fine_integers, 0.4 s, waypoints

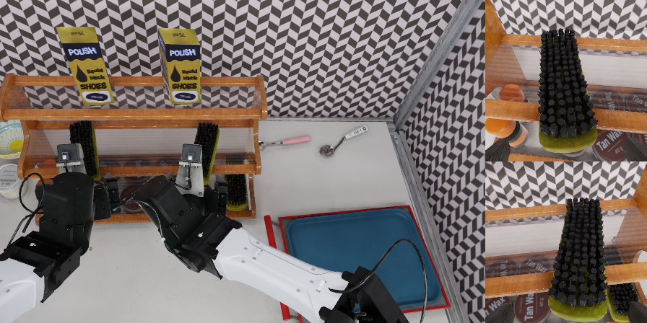R 433 7 193, 88 -8 -47, -9 -100 0, 86. L 432 215 192, 87 12 -48, 12 -99 -2, 88. Camera 9 -3 895, 55 -11 -83, -6 -99 9
43260,703,19345,26502,-1235,15933,8616,43225,21542,19154,-26300,-1423,-15601,8780

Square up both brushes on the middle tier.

43466,680,19244,26406,-1187,15874,8500,43655,21419,19495,-26311,-1579,-15851,8736
